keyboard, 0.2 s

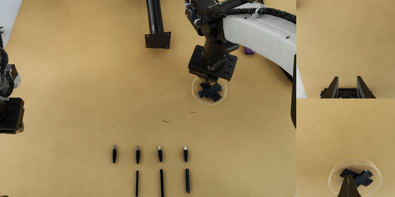R 144 682 348, 2 100 -3, 93 -3 -37, 2. L -309 617 200, 0 100 -1, 100 0 -1, 30. Camera 711, -1 92 40, 100 1 0

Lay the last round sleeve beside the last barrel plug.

R> a21 r3 s20 i1 q2 x2
